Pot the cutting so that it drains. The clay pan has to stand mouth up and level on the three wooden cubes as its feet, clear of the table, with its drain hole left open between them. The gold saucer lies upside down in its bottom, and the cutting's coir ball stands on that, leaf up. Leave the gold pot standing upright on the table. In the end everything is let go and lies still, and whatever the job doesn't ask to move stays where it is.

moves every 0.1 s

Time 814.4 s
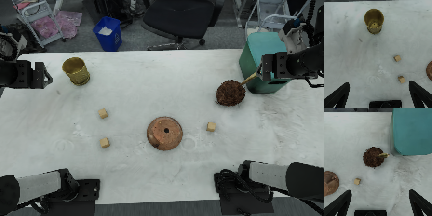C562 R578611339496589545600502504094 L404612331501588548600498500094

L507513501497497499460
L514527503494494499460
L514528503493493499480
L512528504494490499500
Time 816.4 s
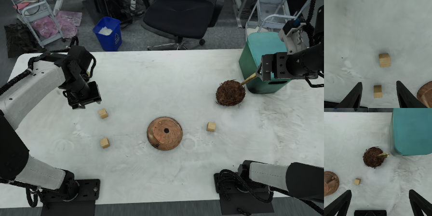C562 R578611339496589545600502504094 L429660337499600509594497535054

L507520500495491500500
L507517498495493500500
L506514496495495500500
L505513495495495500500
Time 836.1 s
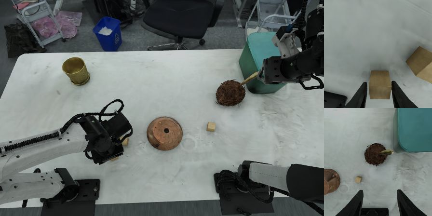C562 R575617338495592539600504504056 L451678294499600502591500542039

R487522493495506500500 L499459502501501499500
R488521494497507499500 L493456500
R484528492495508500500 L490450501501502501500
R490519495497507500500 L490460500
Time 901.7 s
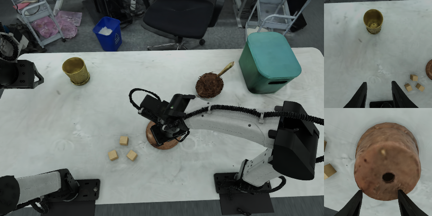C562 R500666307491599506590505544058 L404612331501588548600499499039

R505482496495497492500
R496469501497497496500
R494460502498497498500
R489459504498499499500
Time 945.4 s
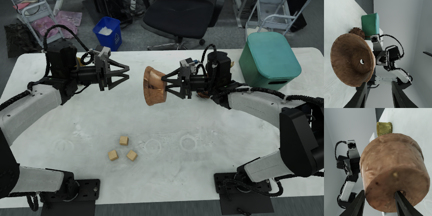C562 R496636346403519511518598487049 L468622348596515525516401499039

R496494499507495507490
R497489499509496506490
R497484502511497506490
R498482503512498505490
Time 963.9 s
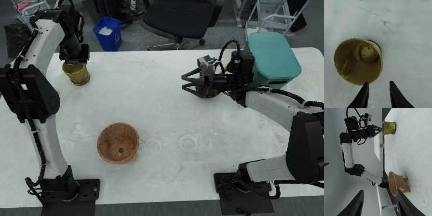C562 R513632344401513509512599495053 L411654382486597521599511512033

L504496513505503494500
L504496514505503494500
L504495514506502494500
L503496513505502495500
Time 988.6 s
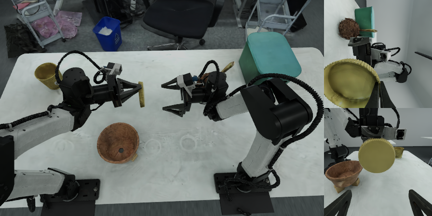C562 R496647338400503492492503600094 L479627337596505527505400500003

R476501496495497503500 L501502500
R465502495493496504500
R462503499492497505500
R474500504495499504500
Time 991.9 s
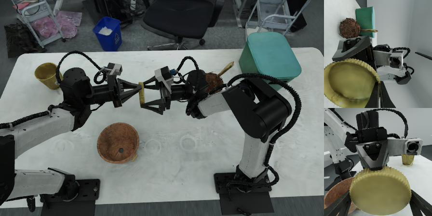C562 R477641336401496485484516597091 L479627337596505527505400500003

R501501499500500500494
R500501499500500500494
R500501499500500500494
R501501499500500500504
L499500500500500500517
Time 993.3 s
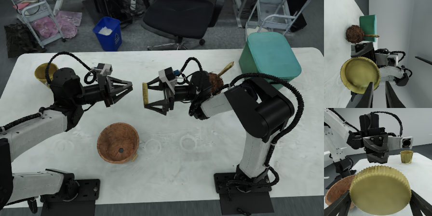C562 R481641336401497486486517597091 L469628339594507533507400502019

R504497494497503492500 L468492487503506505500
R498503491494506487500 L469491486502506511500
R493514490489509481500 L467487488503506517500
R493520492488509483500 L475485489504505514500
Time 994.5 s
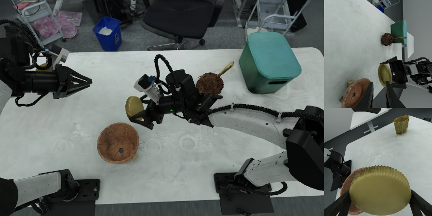C562 R472641321411545504522535591091 L439620336574555539562421494019

R495511488487517472500 L466496490499499526500
R496510488487518473500 L465496491499498526500
R497512488486518473500 L465495492498498526500
R497517488485518471500 L464494493499497526500
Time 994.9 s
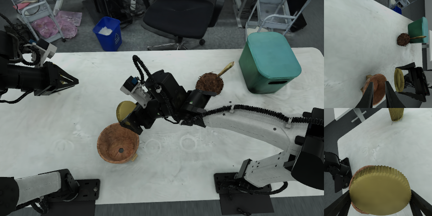C562 R468638315422562509539536585091 L429617334556571543580441494019

R497523487485518470500 L463494493499497526500
R499525486485518469500 L462494493499497526500
R501524484485518469500 L462493494500497526500
R502522484486518469500 L462492495500497526500
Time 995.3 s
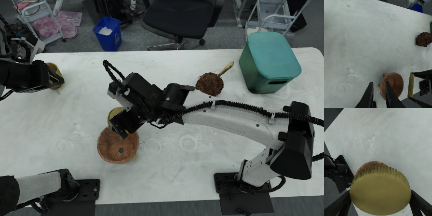C562 R462639310440579509557534574091 L419615333534582546593464496019

R503523483486517469500 L465493495500497525500
R505524481487517468500 L466492495500496523500
R507526480487517467500 L470492496501497520500
R509526479487516467500 L474490496501497518500
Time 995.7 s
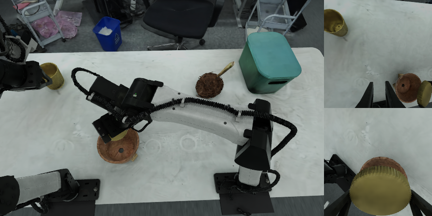C562 R457641305459591506572528563091 L410615332515588546599484498019

R512527480488515468500 L477489497502498515500
R516528481489514470500 L480487497502498514500
R520525485492511475500 L486488497502499510500
R521525487494509479500 L491488497502499506500
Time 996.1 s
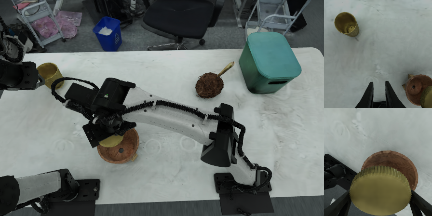C562 R454644301475597501582521553091 L405615332504589546600496500019

R520524490496507482500 L495490497502499504500
R515523492497505485500 L497490498502499502500
R511523493498504486500 L498490498
R510523493498504487500 L499490498
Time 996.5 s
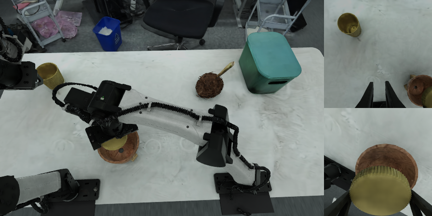C562 R456647299481598499586517549091 L405614332502589546600498500019

R509521493499503488500 L499491498
R510520494499503487500 L499495498
R511521495498502486500 L500498498
R511520496499502486500
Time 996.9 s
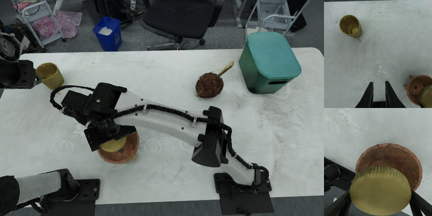C562 R455649298483599498587515547091 L405613331501588547600498500019

R514519496499501487500
R514515496499501488500
R514514496499501489500
R513513497500501489500
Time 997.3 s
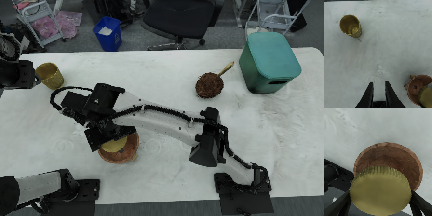C562 R455650298486599498587514547091 L405612331501588547600498500019

R512514497500501489500
R512513497500501490500
R511509497499501492500
R509503498499500495500
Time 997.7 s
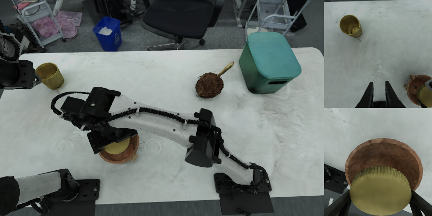C562 R457653298493600498588507547091 L405612331501588547600498500019

R505500500
hold
hold
hold
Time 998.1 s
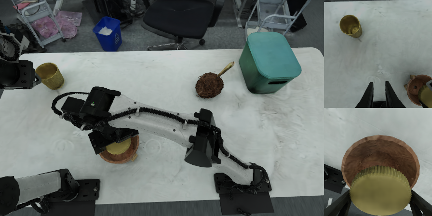C562 R458653297495600498588506547091 L405612331501588547600498500019

hold
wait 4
R498508500
R497517500
R497526500500500500500
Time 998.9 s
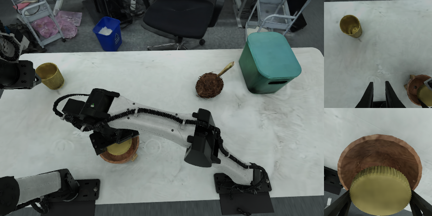C562 R459656297498600497588503547091 L405612331501588547600498500019

R496527500500500500500
R493516501501500503500
R491511501501500504500
R493512501501500503500
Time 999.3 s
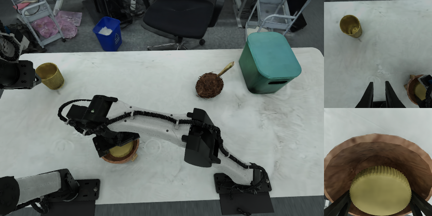C562 R459663297499600496588502547091 L405612331501588547600498500019

R495513500
R496514500501500501500
R497510500
R496509500
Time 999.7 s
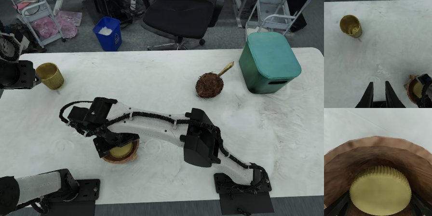C562 R458665297499600497588502547091 L405612331501588547600498500019

R497512499500500501500
R498514499500501500500
R497513499
R498512499
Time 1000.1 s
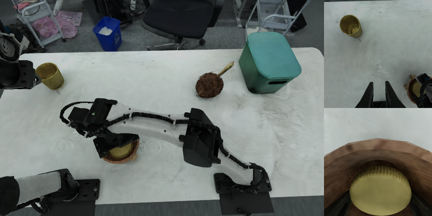C562 R458666298499600497588502547091 L405612331501588547600498500019

R499512499
R499511499
R499509499
R499509499
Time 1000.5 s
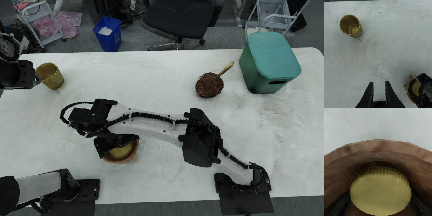C562 R458667298499600497588502547091 L405612331501588547600498500019

R499509499
R499507499
R498504499
R499502499
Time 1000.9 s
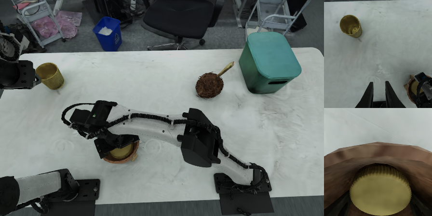C562 R458669298499600497589503546091 L405612331501588547600498500019

hold
hold
hold
R500500499500499499514
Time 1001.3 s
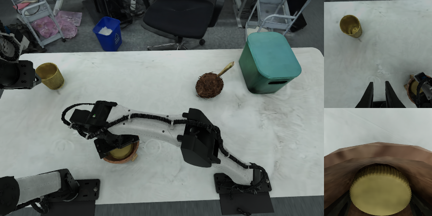C562 R458669297499600497589503546091 L405612331501588547600498500019

hold
hold
hold
hold
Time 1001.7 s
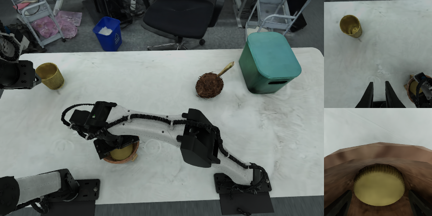C562 R458669297499600497589502546093 L405612331501588547600498500019

hold
hold
hold
R501483500500500501500
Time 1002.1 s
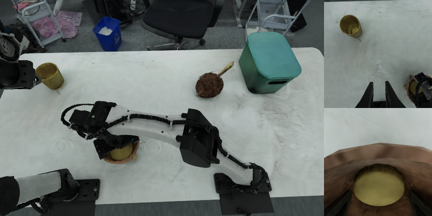C562 R458669297500600497589502546093 L405612331501588547600498500019

R500467500501500502500
R500446501502500508500
R502431501503500512500
R519430506504501511494
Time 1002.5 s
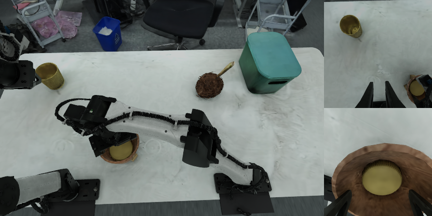C562 R456661298496600498589505546093 L405612331501588547600498500019

R531420514506503512494
R528430513506502511488
R535448518505503506488
R541470522503504501488
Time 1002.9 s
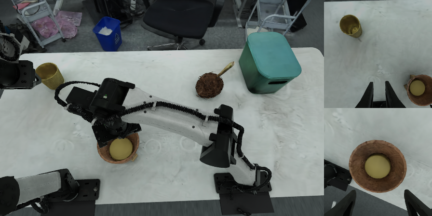C562 R462644300486599502589511544077 L405612331501588547600498500019

R548481525502504497488
R538480520502503499488
R537473519504503503488
R540472518505502505490
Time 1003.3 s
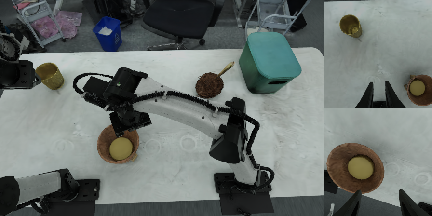C562 R473645306494600503592505540060 L405612331501588547600498500019

R545472521505503505494
R531473521506503508500
R528475523508502510500
R530479522508502511500
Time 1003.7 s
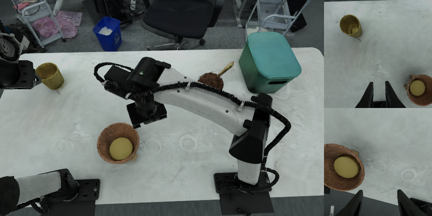C562 R485642312495600504593503536056 L405612331501588547600498500019

R536478525509502512500
R526476523509502512500
R525475523510502513500
R526478523510501513500
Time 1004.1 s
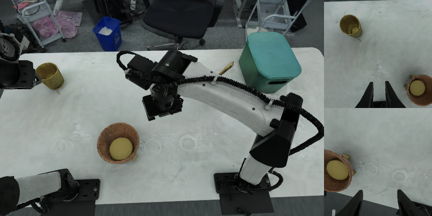C562 R495639317491599508594506533056 L405612331501588547600498500019

R534481525509502512500
R526480522509502512500
R524479521510501512500
R525480520510500513500
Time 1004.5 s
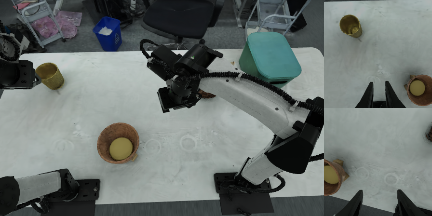C562 R505638324487598513595508529056 L405612331501588547600498500019

R532480522510501513500
R524480519509501512500
R522479517509500513500
R523481517509499513500
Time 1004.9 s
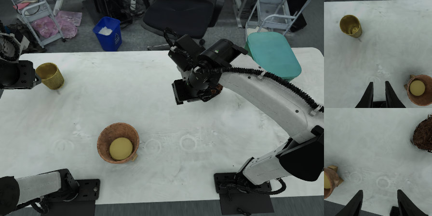C562 R515636330484597518596511524056 L405612331501588547600498500019

R530482520510500513500
R522481517510500512500
R520480516511498513500
R522480518511498513500
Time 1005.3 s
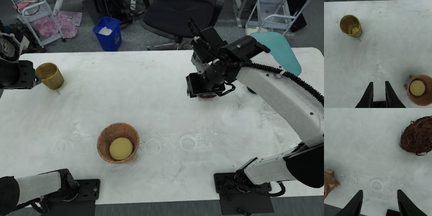C562 R525634336481596521597515520056 L405612331501588547600498500019

R530480521511499513500
R521480517511499512500
R518480515512498512500
R520480516513497512500
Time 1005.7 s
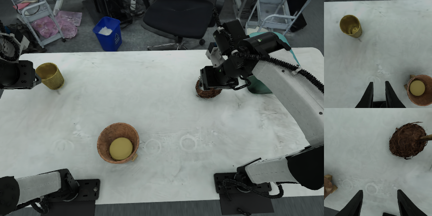C562 R535633342477594524597519516056 L405612331501588547600498500019

R528478521514499512500
R521478517514499510500
R518478517514497510500
R520477519515497511500
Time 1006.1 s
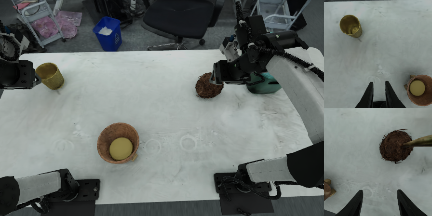C562 R545632347474592528596524513056 L405612331501588547600498500019

R527477522516498511500
R530479526516500511500
R523482526516498510500
R518484525515497509500
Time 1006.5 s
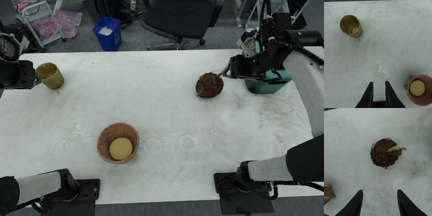C562 R557631352470589534595529508056 L405612331501588547600498500019

R508485521514496507500
R504488520514495506500
R503490519514496506500
R505493519513497506500
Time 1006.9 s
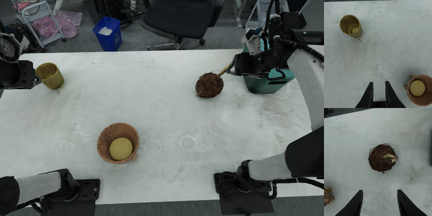C562 R560631356467586538594532510056 L405612331501588547600498500019

R505497517511498505500
R502497514510497505500
R500497512510497504500
R499497511510497504500
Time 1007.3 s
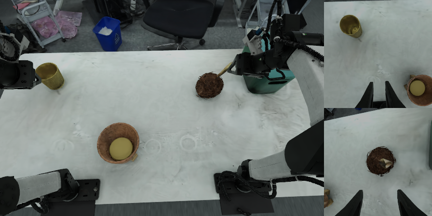C562 R561634358466586539594533510056 L405612331501588547600498500019

R499498511510497504500
R499499511510497504500
R499496510510498504500
R499494509509498504500
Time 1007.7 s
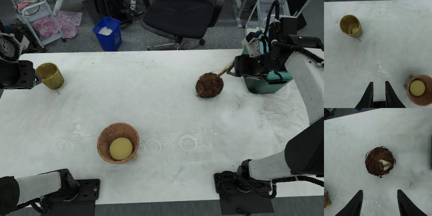C562 R561636359466585539594533510056 L405612331501588547600498500019

R498491509509498504500
R498490508509498504500
R498490508509498504500
R498490508509498504500
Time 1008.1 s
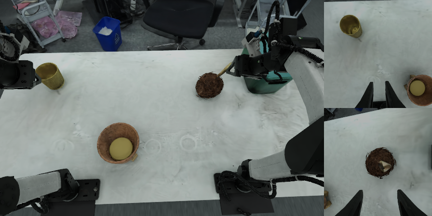C562 R561636359465584540593534511056 L405612331501588547600498500019

R499490507508498503500
R498490505507498502500
R499490503506498501500
R499492500504499500500
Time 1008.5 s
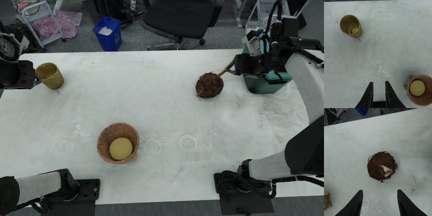C562 R561636361461581543592536514056 L405612331501588547600498500019

R500493499
R500495498
R500498499
hold
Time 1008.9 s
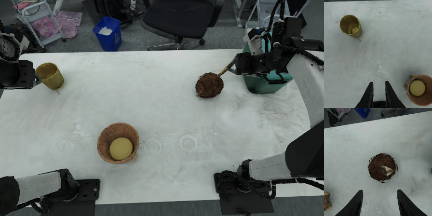C562 R561634361461580545592536515056 L405612331501588547600498500019

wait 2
R497511507
R494521514498501499500
R492529519
R491532522497502500500
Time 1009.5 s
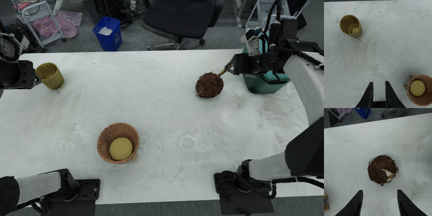C562 R559637363461580546592536517056 L405612331501588547600498500019

R492533521496503500500
R494529518497504499500
R495524516497504499500
R496522514497504499500
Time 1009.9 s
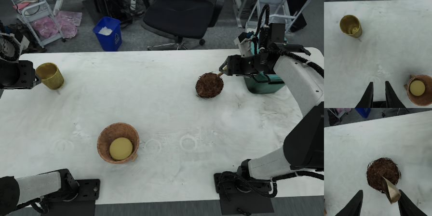C562 R557642367460580546592536516056 L405612331501588547600498500019

R497521512497504499500
R498520509497503499500
R497520508496503499500
R497520509496503499500
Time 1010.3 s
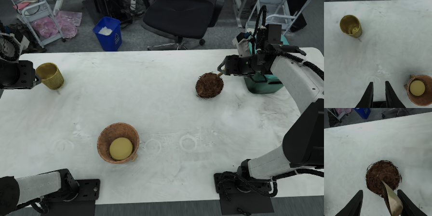C562 R556644369461579547592536516056 L404612331501588547600498500019

R496522509496503499500
R497521507496503499500
R499519506496503499500
R500516505496503498500
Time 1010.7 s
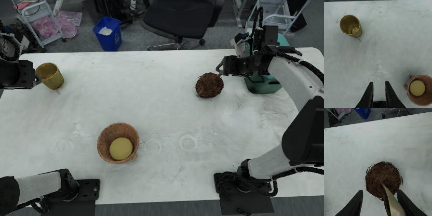C562 R555646370460579547592536517056 L404612331501588547600498500019

R500515504495503498500
R499515504495503499500
R499515503495503499500
R500511503496503499500
